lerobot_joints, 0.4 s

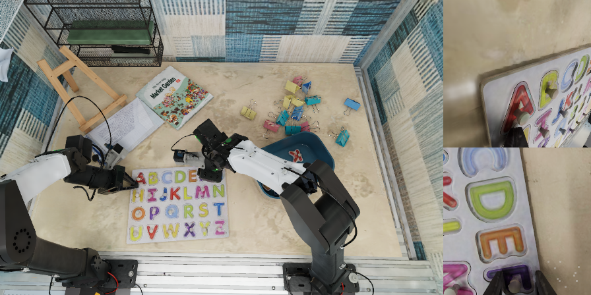R joints 42 116 79 -33 -15 -39, 298 31 21, 4 41 -91, 99 -10 0, 28. L joints 11 97 47 -45 39 9, 249 244 18, 3 -64 -77, 6 -77 64, 0. Camera 47 -41 791, 40 2 -92, 2 -100 -1
{"right_j1.pos": 42.3, "right_j2.pos": 116.5, "right_j3.pos": 78.7, "right_j4.pos": -32.8, "right_j5.pos": -15.2, "right_j6.pos": -39.0, "right_grip.pos": 30, "left_j1.pos": 10.7, "left_j2.pos": 96.9, "left_j3.pos": 46.5, "left_j4.pos": -45.2, "left_j5.pos": 38.9, "left_j6.pos": 9.2, "left_grip.pos": 0}

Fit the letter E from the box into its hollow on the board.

{"right_j1.pos": 41.8, "right_j2.pos": 112.9, "right_j3.pos": 87.5, "right_j4.pos": -48.3, "right_j5.pos": -15.6, "right_j6.pos": -41.7, "right_grip.pos": 31, "left_j1.pos": 10.6, "left_j2.pos": 97.7, "left_j3.pos": 45.6, "left_j4.pos": -44.4, "left_j5.pos": 35.1, "left_j6.pos": 8.5, "left_grip.pos": 0}
